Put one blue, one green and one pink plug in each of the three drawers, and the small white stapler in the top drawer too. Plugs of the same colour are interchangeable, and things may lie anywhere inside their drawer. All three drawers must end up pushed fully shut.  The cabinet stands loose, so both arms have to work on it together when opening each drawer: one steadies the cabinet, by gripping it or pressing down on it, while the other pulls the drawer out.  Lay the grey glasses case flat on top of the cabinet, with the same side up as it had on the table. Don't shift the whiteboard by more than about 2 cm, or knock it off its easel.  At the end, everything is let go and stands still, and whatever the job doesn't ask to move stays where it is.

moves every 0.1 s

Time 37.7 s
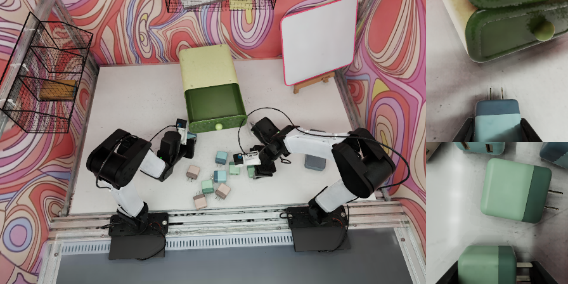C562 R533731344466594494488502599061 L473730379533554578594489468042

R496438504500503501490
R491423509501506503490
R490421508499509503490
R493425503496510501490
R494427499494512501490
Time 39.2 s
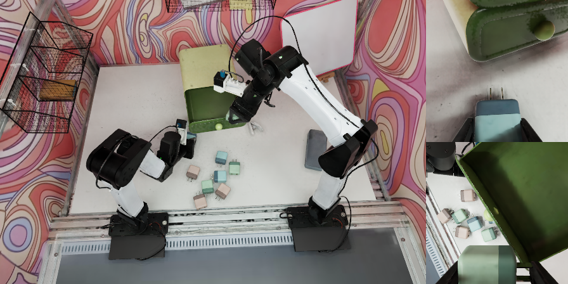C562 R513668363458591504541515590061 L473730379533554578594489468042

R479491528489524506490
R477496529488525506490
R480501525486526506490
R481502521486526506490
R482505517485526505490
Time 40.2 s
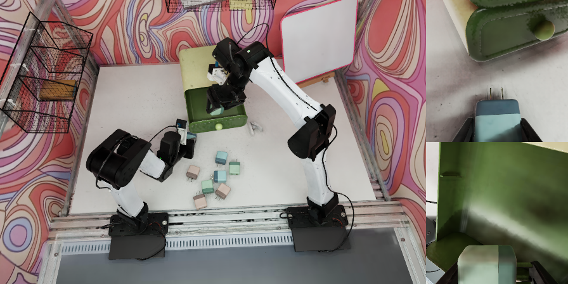C562 R498679376458591497583539540061 L473730379533554578594489468042

R489508504500506505490
R492507505502503505490
R494500505504501506490
R493491505506500507490
R494486504507500508490
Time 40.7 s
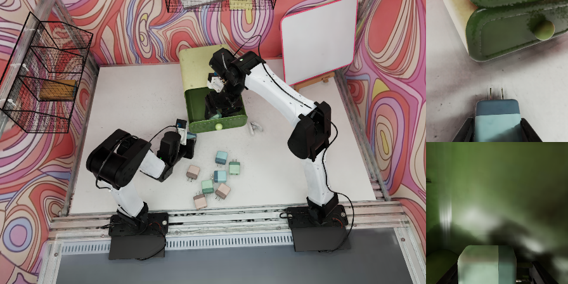C562 R497689376460591495585540535061 L473730379533554578594489468042

R495485503507500507490
R496487503506500507490
R495489503505500506490
R495489503505499505490
R496489503504499505490
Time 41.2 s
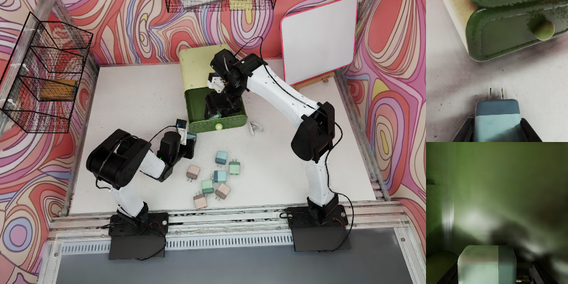C562 R496689377457590497584541535061 L473730379533554578594489468042

R496489502504499504490
R497490502504499504490
R497490502504499504490
R497490502504499504490
R497490502503499504490
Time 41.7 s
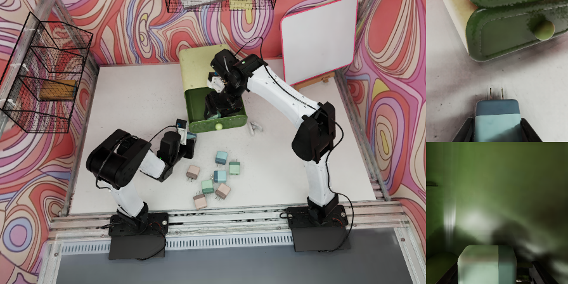C562 R496689377456590498584542536061 L473730379533554578594489468042

R498490501503499503490
R499491500502499502490
R500493499
R500496499
R500498500
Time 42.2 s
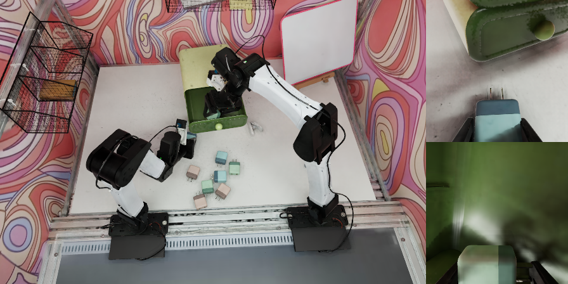C562 R495686377454589499582543537061 L473730379533554578594489468042

hold
hold
R500499500500500500514 L495492490
R500499500500500500511 L489483480500501500490
R500499500500501500508 L484471481499505501490
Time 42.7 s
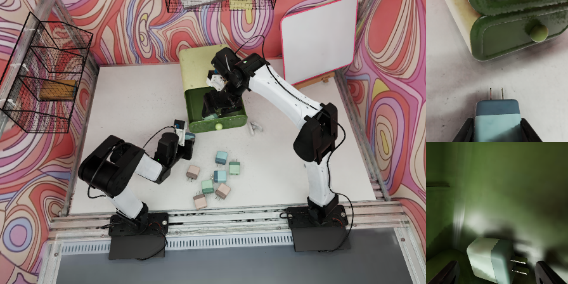C562 R495686377454589499582543538072 L471725376534552578594489467042

L482467488498508503490
L484475493496510505490
R500484501 L488472492492516507490
R500468501 L491463493491521508490
R503456491503498499500 L493448493491524508490
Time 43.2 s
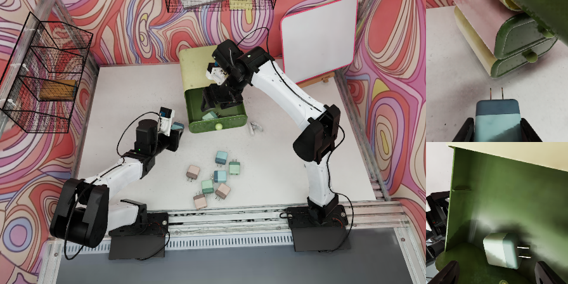C562 R495679378451587502581544539072 L463708376538552576591491460042

R508463478504496494500 L497444490491527508490
R513487465501494489500 L504457485489527508490
R514496461503494487500 L507470482487525508490
R516496463506494488500 L509476481487523507490
R515498476505496491500 L507489484488518505490
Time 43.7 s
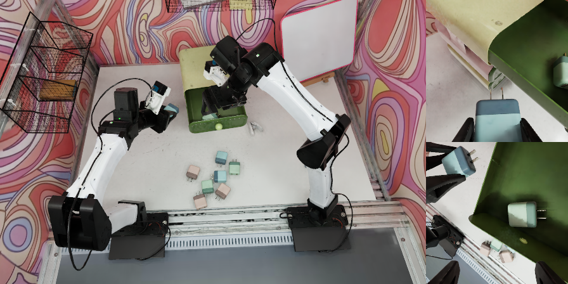C562 R497664364454589506578537550072 L461681378552559562578498438042

R513507477506496491506 L510485488490518504490
R512518474507495490506 L514480491491519504490
R510524472507494490500 L515474495492519504490
R506523473509493493506 L521476496494520504490
R504525479510494495506 L528484493492521504490
